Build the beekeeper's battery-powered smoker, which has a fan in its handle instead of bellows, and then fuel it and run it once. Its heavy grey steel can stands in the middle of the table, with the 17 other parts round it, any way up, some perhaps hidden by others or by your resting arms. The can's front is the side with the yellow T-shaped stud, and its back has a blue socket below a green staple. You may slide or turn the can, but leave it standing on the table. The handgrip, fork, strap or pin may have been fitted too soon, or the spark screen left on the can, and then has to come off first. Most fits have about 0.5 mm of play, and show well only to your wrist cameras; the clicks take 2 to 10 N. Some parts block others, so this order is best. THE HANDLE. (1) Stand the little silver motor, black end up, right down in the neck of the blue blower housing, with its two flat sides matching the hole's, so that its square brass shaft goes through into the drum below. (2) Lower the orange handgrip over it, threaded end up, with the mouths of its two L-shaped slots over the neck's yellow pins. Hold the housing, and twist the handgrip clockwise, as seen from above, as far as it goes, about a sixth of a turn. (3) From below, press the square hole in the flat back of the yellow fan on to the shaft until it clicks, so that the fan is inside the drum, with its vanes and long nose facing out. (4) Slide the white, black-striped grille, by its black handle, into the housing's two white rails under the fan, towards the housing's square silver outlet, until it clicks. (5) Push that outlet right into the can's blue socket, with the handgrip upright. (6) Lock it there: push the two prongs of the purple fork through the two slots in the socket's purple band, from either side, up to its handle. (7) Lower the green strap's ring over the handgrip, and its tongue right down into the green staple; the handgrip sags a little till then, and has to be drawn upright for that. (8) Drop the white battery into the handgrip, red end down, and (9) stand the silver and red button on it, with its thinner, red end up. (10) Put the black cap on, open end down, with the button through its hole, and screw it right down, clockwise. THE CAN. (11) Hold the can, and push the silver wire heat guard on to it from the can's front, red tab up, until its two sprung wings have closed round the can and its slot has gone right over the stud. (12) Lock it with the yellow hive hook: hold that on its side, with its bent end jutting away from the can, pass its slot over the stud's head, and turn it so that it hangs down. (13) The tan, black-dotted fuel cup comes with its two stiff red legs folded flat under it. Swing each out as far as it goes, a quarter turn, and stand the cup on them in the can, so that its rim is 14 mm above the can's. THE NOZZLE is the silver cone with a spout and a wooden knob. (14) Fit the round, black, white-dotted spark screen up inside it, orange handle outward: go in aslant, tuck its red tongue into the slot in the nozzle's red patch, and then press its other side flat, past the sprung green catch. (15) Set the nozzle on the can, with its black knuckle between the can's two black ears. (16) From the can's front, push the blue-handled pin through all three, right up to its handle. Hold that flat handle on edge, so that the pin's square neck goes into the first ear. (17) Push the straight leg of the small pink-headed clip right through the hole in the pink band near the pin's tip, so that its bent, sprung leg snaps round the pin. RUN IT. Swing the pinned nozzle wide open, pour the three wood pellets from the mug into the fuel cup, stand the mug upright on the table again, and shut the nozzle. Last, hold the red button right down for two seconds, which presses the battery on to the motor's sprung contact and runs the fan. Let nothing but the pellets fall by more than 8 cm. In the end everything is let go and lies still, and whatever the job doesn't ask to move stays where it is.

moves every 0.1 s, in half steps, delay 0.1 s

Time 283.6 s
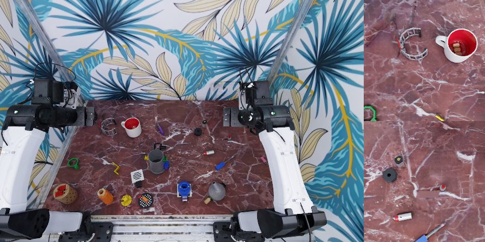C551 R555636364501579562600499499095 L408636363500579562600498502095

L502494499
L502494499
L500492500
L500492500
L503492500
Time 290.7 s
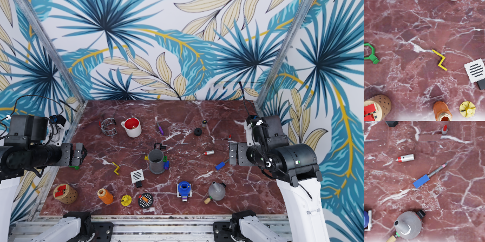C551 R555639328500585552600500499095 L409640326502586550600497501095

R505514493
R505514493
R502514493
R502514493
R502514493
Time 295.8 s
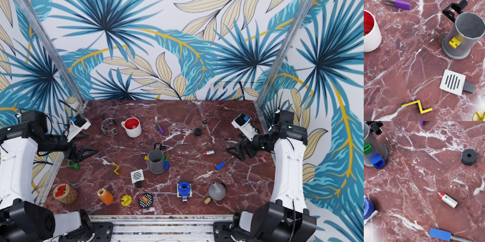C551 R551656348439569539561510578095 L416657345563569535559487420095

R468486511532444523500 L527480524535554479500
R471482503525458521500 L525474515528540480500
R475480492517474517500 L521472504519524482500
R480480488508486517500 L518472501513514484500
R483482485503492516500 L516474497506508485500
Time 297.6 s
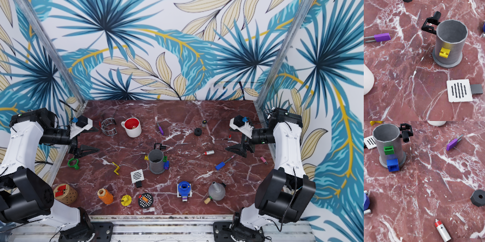C551 R548656352424559527532497595095 L418657350576560524531499405095

R489490493496500514500 L508484501498500488500
R491490492497500513500 L507486502500500490500
R492490493498500510500 L507486502500498490500
R492490493498500510500 L507486502500498490500
R492492493498500510500 L507486502500498490500
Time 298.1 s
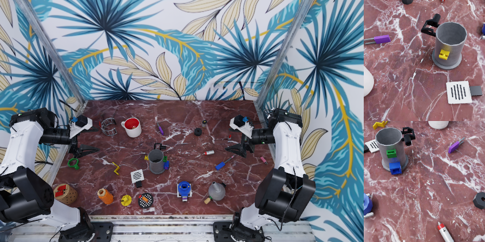C551 R547656352423558527532498595095 L419657350577559524531499405095

R492492493498502510500 L507486502500500490500
R492492493498500510500 L507488502501500492500
R492492493498500510500 L507488502500498490500
R492492493498500510500 L507488502500498490500
R492492493498502510500 L507488502500498490500
R492492493498502510500 L507488502501500492500
R492494493496500508500 L507488502501500492500
R492494493496500508500 L506490501499500493500
R493494495496500508500 L506490501499500493500
R495494494498502507500 L504490502499500493500
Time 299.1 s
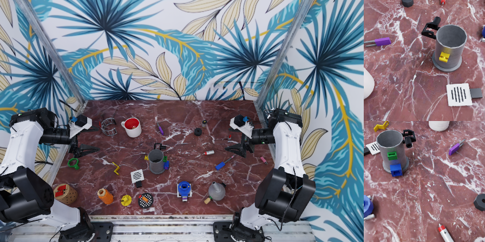C551 R547656352422557527532499595095 L419656350578558525531499405095

R496496495498502507500 L504492502499500493500
R496496495498500507500 L503492500498500494500
R495496497498500507500 L503492500
R493496495498500507500 L503492500
R495496497498500507500 L503492500
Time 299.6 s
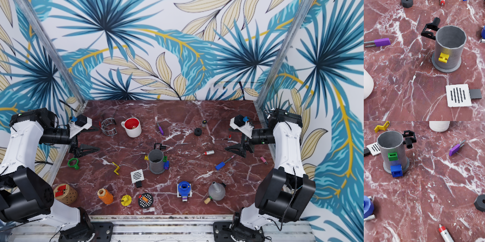C551 R547655351422557527532499595095 L419656350578558524531498405095

R495496497497500505500 L503492500
R495496497497500505500 L503492500
R496496495497502505500 L503494500
R496496495497502505500 L501496502
R496496495497502505500
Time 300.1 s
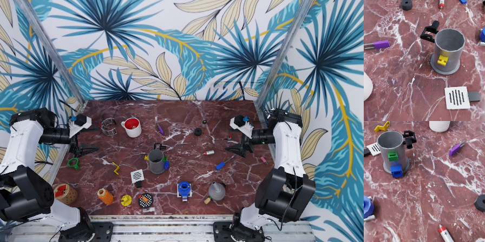C551 R547655351422557527532499595095 L420656350579556524531497405095

R496496495498502507500
R496496495
R496496495
R495496497
R495496497
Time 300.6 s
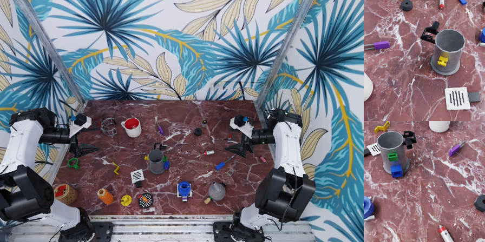C551 R547655351422556527532499595095 L420655350579556524531497405095

R495496497
R496496495
R496496495
R496498495
R496498495
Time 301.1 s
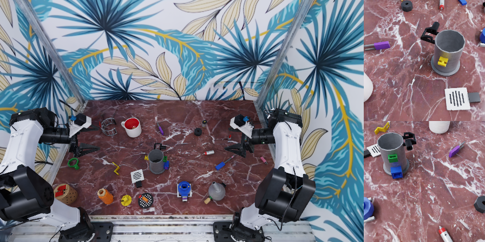C551 R546655352421556527532499595095 L420655350579556524531497405095

R496498495
R496500495
R496500495
R496500495
R496500495
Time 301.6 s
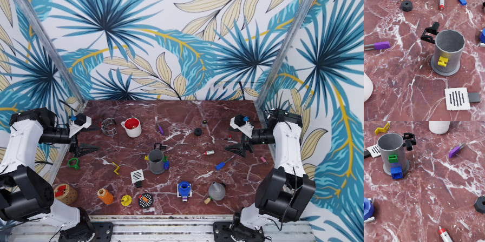C551 R546655352421556527532499595095 L420655350579556524531497405095

R496500495
R496500495
R498502494
R498502494
R499502496
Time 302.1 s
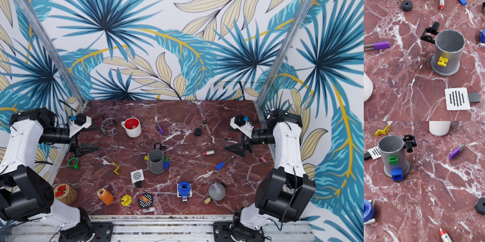C551 R546655352421555527532500595095 L420655350579556524531497405095

R499500496
R499500496
R499500496
hold
R498508507496502498460
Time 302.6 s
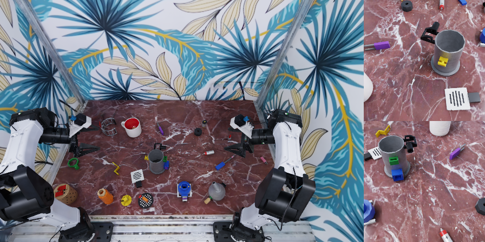C551 R546655351421555527532500595095 L420655350579556524531497405095

R497516518496506495460
R493536549491514489465
R492554576489522483486
R493576609487532474493
R499592635485542469500
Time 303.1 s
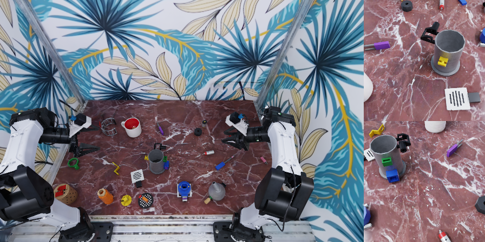C551 R543658355422556527535504594043 L420655350579556524531497405095

R502604655483550463500
R507604667484554461500
R510600672487556459500
R515588678493558459500
R514574674497556458500
